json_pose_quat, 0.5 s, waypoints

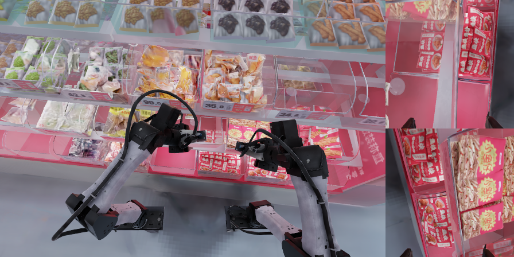R 180 -220 393, 47 9 -88, 87 -24 44, 53. L 244 30 373, 30 -57 -77, -94 -3 -34, 52. Camera -113 33 1025, 53 -2 -85, -1 -100 2
{"right": {"position": [0.180, -0.220, 0.393], "rotation": [0.116, 0.759, 0.603, 0.216], "gripper": 0.053}, "left": {"position": [0.244, 0.030, 0.373], "rotation": [0.087, 0.636, -0.693, 0.329], "gripper": 0.052}}

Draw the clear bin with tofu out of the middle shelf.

{"right": {"position": [0.180, -0.219, 0.395], "rotation": [0.127, 0.742, 0.620, 0.220], "gripper": 0.052}, "left": {"position": [0.240, 0.019, 0.372], "rotation": [0.093, 0.611, -0.711, 0.335]}}
